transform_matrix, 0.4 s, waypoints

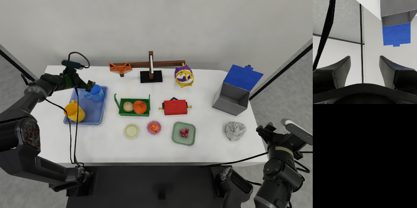R 169 -443 330, 68 -55 -48, 64 76 3, 57. L 444 361 231, 65 -14 -75, 35 92 14, 96. Camera -4 5 859, 46 -1 -89, 2 -100 2
right matrix: -0.351 0.645 0.679 0.169 0.335 0.764 -0.552 -0.443 -0.874 0.033 -0.484 0.330; gripper: 0.057
left matrix: -0.675 0.354 0.648 0.444 0.355 0.925 -0.136 0.361 -0.647 0.138 -0.750 0.231; gripper: 0.096

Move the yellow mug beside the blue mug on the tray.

right matrix: -0.353 0.644 0.678 0.169 0.335 0.764 -0.551 -0.443 -0.873 0.033 -0.486 0.330; gripper: 0.059
left matrix: -0.589 0.732 0.343 0.364 0.715 0.669 -0.201 0.426 -0.377 0.127 -0.918 0.211; gripper: 0.097
